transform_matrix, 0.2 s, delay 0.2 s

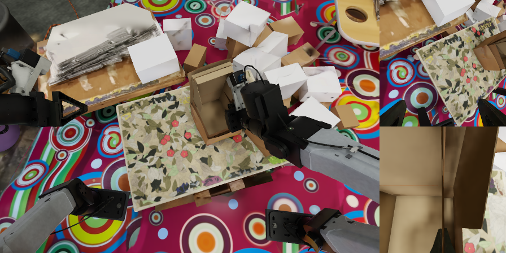R 312 -75 98, 60 34 -72, 49 -87 -1, 2. L 211 320 213, 45 -40 -80, -10 -91 40, 91. Camera 52 12 613, 34 5 -94, 11 -99 -2
right matrix: 0.634 0.485 0.602 0.312 0.343 -0.874 0.343 -0.075 0.693 -0.011 -0.721 0.098; gripper: 0.002
left matrix: 0.888 -0.100 0.449 0.211 0.098 -0.913 -0.396 0.320 0.450 0.396 -0.801 0.213; gripper: 0.091

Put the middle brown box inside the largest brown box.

right matrix: 0.665 0.483 0.570 0.302 0.366 -0.875 0.316 -0.083 0.651 -0.002 -0.759 0.073; gripper: 0.001
left matrix: 0.887 -0.101 0.451 0.211 0.097 -0.913 -0.397 0.320 0.451 0.396 -0.800 0.214; gripper: 0.092
